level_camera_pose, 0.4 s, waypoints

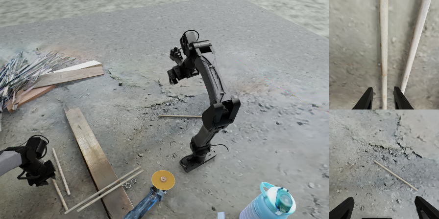R 70 556 704, -26 87 42, 85 0 53, 92. L -530 848 325, 1 100 0, 76 -1 65, 32. Camera 902, 0 74 67, 100 0 0
R518639426474587542585500553092 L368712331501600500576499565032

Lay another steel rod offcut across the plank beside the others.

L367719332501600498576500566033
